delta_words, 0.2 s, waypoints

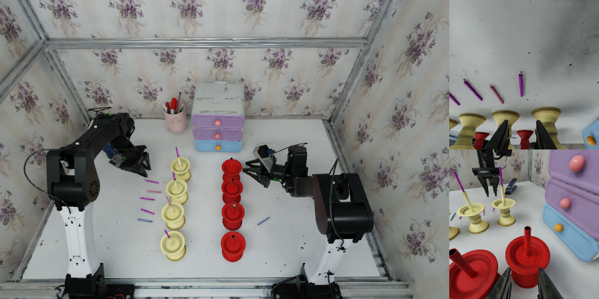R 88 747 531, -89 25 39, 40 2 92, 29. L -288 796 543, 36 93 -10, 23 2 97, 29. Camera 861, 1 77 63, 100 -1 0

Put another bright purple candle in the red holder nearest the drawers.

R right 0 tipaway 0 open 1 L left 6 down 22 near 3 tipaway 0 open 1
